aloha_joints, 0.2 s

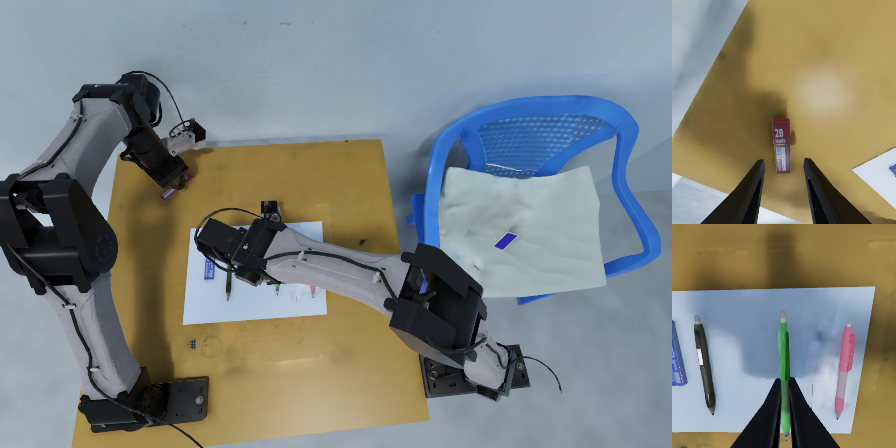R joints 62 127 101 -57 14 62, 246 72 41, 26 -1 -97, -2 -100 0, 9. L joints -2 136 118 -72 1 44, 459 298 37, -1 0 -100, -72 -69 1, 43. Camera 59 -4 729, 36 -8 -93, -9 -99 5
[-0.028, 2.373, 2.051, -1.249, 0.017, 0.774, 0.46, 1.080, 2.214, 1.765, -0.991, 0.242, 1.079, 0.10]

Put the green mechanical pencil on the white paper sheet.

[-0.026, 2.367, 2.061, -1.266, 0.008, 0.773, 0.47, 1.090, 2.200, 1.743, -0.993, 0.262, 1.106, 0.00]
